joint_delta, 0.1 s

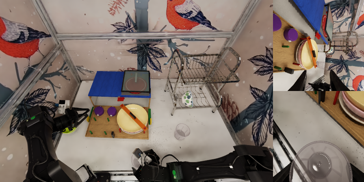R joints 90 87 38 -2 28 29, 80 49 76, 46 55 -69, 76 -64 0, 89. L joints 38 71 60 -67 67 -2, 265 320 252, 64 -66 -40, 14 -41 90, 40. Camera -48 61 797, 64 0 -77, -1 -100 -1

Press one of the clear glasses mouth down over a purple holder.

R490511500508480483501 L500500500500500500501
